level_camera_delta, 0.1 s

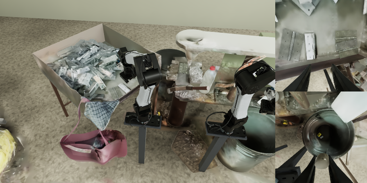R 708 841 649, 8 95 30, 97 0 -25, 31. L -48 821 893, 3 95 31, 76 -22 61, 53. Camera 909, 0 72 69, 100 0 0

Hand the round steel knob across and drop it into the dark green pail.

R497537496491500506469 L486529489491498504499
